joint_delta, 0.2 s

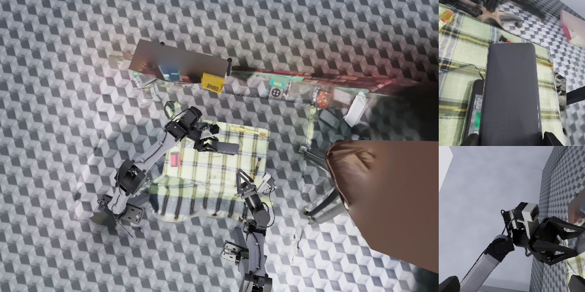R joints 10 82 28 57 -36 81, 362 -140 229, 69 72 3, 14 -8 -99, 92. L joints -20 135 108 -37 59 28, 440 -2 103, -9 -87 -48, -86 -18 48, 54. Camera 380 -46 1331, 5 2 -100, 35 -94 0

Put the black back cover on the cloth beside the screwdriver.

L492429334806556227497
